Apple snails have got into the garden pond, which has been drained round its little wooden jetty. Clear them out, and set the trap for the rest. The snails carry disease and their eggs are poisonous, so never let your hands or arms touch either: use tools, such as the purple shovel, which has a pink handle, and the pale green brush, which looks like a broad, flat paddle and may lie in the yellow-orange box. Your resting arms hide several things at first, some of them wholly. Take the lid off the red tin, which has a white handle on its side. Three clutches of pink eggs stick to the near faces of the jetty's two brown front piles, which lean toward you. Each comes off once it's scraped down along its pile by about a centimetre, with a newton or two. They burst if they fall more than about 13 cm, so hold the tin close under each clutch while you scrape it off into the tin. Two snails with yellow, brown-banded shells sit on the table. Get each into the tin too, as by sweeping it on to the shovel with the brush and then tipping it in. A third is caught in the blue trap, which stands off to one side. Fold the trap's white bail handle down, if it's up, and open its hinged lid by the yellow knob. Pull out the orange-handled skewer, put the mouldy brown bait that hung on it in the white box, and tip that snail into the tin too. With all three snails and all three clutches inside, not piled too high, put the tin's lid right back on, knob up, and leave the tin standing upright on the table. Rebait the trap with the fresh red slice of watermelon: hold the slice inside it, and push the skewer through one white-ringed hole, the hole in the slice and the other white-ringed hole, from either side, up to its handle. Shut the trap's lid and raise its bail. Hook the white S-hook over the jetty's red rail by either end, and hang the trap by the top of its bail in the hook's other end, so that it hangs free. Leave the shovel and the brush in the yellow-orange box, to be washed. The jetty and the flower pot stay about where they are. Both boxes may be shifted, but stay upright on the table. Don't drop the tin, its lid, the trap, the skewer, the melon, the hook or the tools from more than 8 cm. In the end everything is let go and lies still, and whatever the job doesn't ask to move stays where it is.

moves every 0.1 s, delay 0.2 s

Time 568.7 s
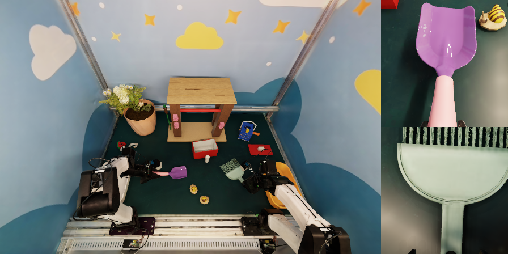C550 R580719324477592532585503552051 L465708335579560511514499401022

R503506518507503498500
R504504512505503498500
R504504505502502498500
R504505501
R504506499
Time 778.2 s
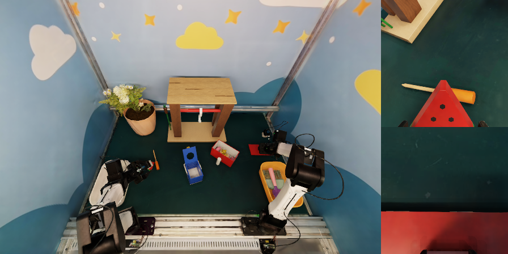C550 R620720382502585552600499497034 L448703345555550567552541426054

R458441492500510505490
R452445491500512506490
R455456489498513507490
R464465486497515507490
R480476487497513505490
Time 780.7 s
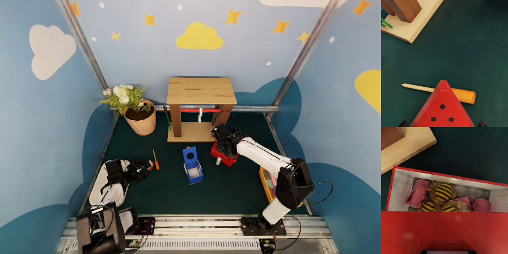C550 R553693362521589541585504448034 L448703345555550567552541426054

R497493494503509494490
R501493494503508494490
R503493495503507494490
R503493495502506494490
R502493496502505494490
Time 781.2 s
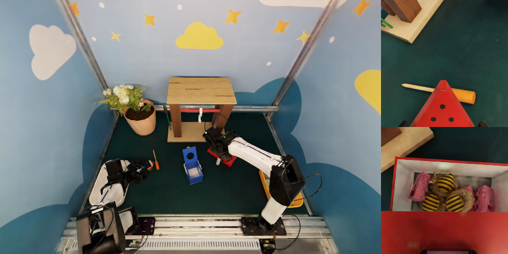C550 R548693360526588540581502441034 L448703345555550567552541426054

R501493496502505494490
R504493496502504495490
R507493497502503495490
R510492498502503496490
R510492499502502496490
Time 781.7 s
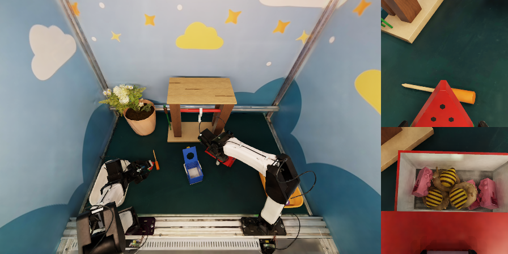C550 R545694359529587540579502439034 L448703345555550567552542426054

R509493499501502496490
R509493499501501496490
R508493499501501496490
R505494500
R503495500
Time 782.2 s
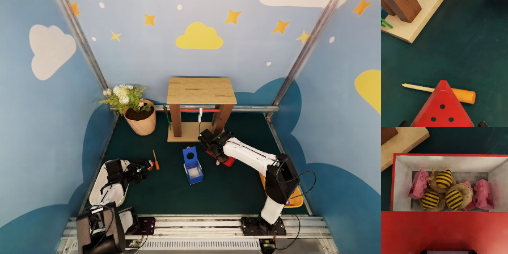C550 R546693359532586540578500438034 L448703345555550567552542426054

R501496500
R500498500
hold
hold
hold
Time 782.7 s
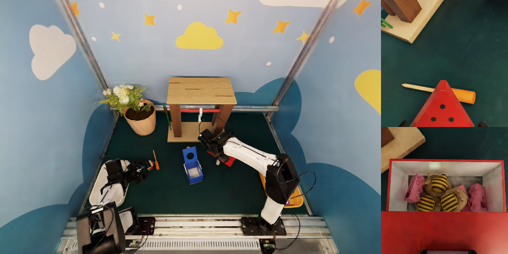C550 R547692359534585541578499437034 L448703345555550567552542426054

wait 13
R512504509497500501490
R523507517493500502490
R521507516493499502490
R523512518492499502490
R519520518490496502490
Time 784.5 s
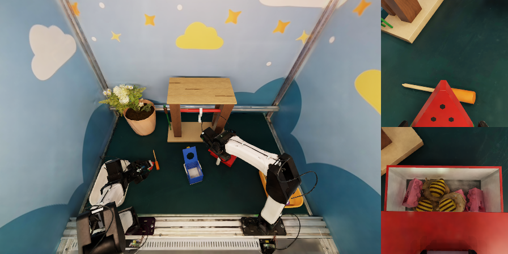C550 R553692363534586538576499435034 L448703345555550567552542426054

R511529514491496502490
R505537510492496501490
R499536504494496500490
R497534499494496500490
R498528498494497500490
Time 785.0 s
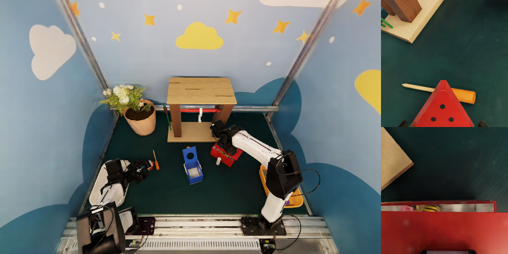C550 R558695369532588535576498436034 L448703345555550567552542426054

R498524498495498500490
R499522497494498499490
R500522496494498499490
R500522498493499499490
R500522501494499499490
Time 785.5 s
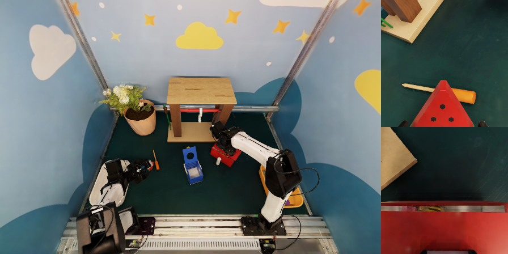C550 R558697369530588536577499436034 L448703345555550567552542426054

R500519506494499499490
R499512511496499499490
R497506515
R499506514
R501507510
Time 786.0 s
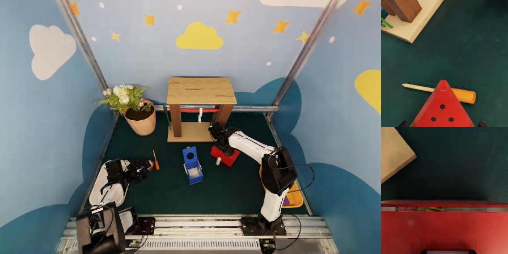C550 R556700372531589533578496438034 L448703345555550567552542426054

R501508507
R500508505
R500509503498499500490
R500509502500499500490
R500511501502499499490
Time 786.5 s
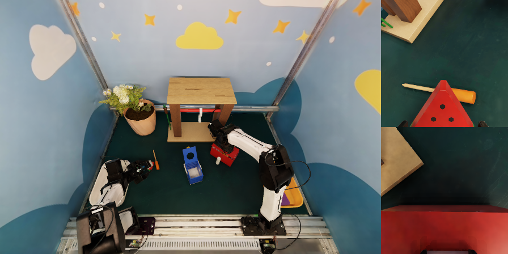C550 R556700374531589533578496437034 L448703345555550567552542426054

R500512499505499499490
R501512496506499498490
R502509495507500497490
R501506496505500498490
R502505496
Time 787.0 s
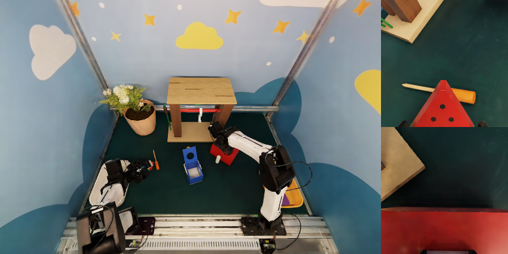C550 R557702374532586539578499438034 L448703345555550567552542426054

R502505496
R501504496
R501504496
R502505496
R502504496
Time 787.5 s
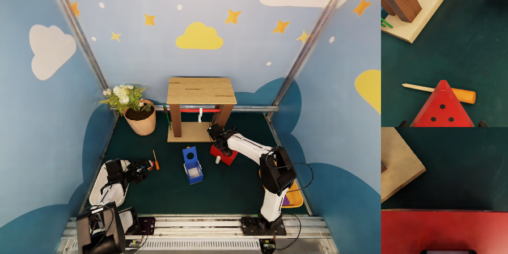C550 R557702374533585542578500438034 L448703345555550567552542426054

R501505496
R501505496
R501505496
R501505496
R501505496498500500519
R501505496498501500519
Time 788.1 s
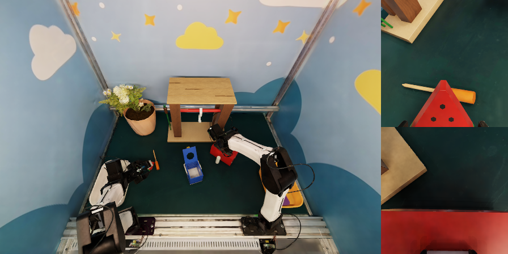C550 R557702374533584542578501438034 L448703345555550567552542426054

R501504497498501500515
R501504496
R502504496497500499500
R501504496
R500499494
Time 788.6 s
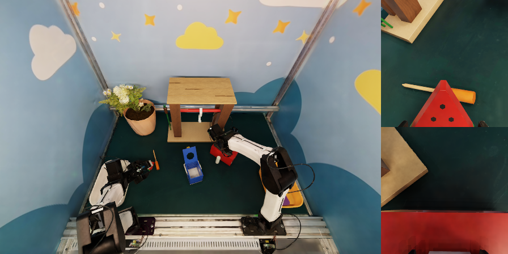C550 R557702374532584543578502438051 L448703345555550567552542426054

R499495493
R497482488
R495470485
R486460477500494501500
R479452473503489502500
R476455467505484503500
R476467464505481503500
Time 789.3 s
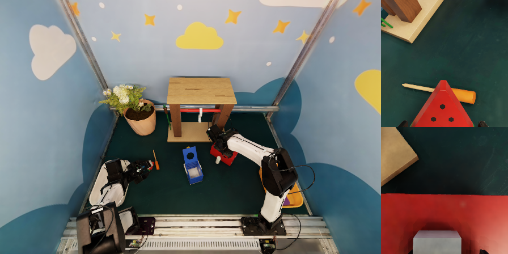C550 R554697367532586539580498440051 L448703345555550567552542426054

R482481468503483502500
R480485471503482501500
R477483473504480502500
R477482476505481503500
R474479476506480505500
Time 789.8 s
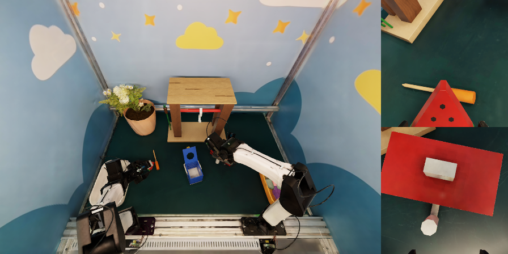C550 R548691350521587545591499459051 L448703345555550567552542426054

R471478476506479506500
R473480480506481505500
R466477485506481507500
R461476490505480509500
R464477495505482509500
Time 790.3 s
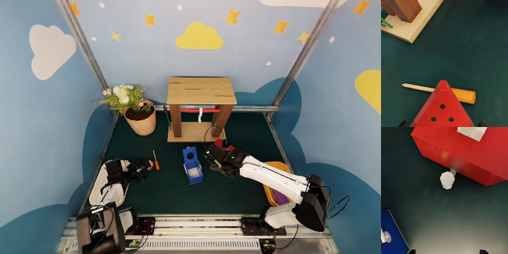C550 R540687338507587549598503481051 L448703345555550567552542426054

R458472502505483511500
R453466509506483513500
R447462513506482515500
R444465515505482515500
R444469516504482514500
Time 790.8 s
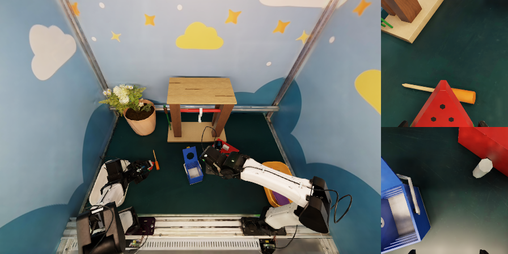C550 R529682335490588547599511500051 L448703345555550567552542426054

R442469516504481514500
R455472514504485512500
R455471514505485513500
R453470515504485513500
R445467517504483515500
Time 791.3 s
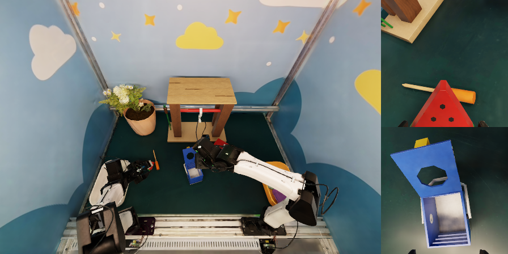C550 R514677337474587541596522516051 L448703345555550567552542426054

R441470519504481516500
R441474517504480517500
R448478516504482515500
R448485515504481516500
R446490515504480517500
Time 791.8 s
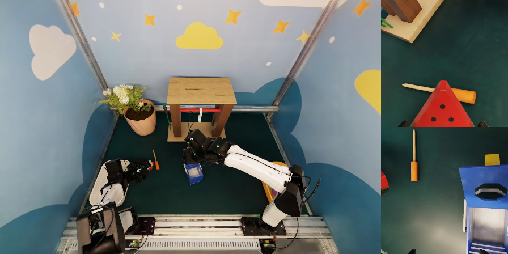C550 R497674340457585530589534532051 L448703345555550567552542426054

R451491514505481516500
R451496514505481516500
R450498513505480517500
R451497514505481517500
R450500514505480517500
